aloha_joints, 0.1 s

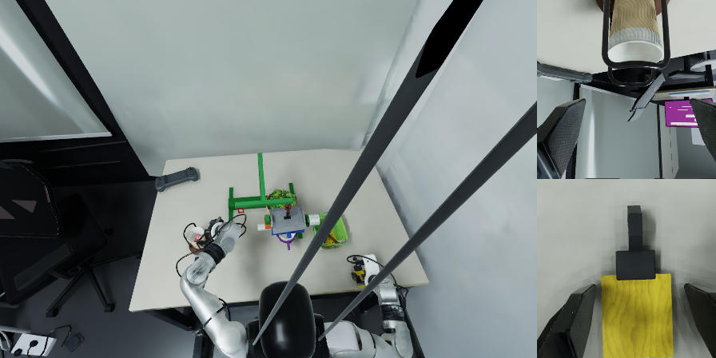R joints 7 -60 -18 -4 47 57 18, 233 -338 14, 55 4 -83, 7 -100 1, 67. L joints -101 58 -100 13 31 18 -84, 375 268 163, 34 68 -65, -89 45 0, 82. Camera -59 41 1023, 62 -3 -78, -6 -100 -1
[-1.760, 1.005, -1.751, 0.219, 0.546, 0.319, -1.459, 0.99, 0.117, -1.040, -0.306, -0.076, 0.819, 0.995, 0.316, 0.82]

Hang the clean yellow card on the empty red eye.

[-1.760, 1.005, -1.751, 0.219, 0.545, 0.319, -1.459, 1.00, 0.085, -1.026, -0.265, -0.040, 0.800, 0.968, 0.321, 0.83]
